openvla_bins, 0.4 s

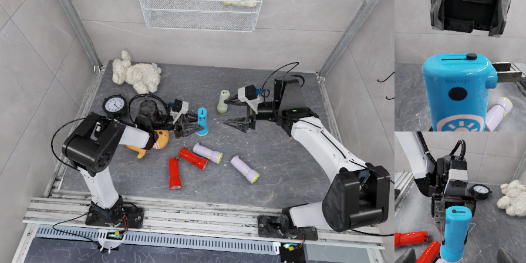R 94 -63 702, -98 0 22, 9 -90 42, 73. L 12 -30 780, 100 2 -3, -3 85 -52, 37. Camera 840, 1 -50 -87

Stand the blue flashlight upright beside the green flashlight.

129 128 128 128 129 129 200 128 128 128 128 128 128 0
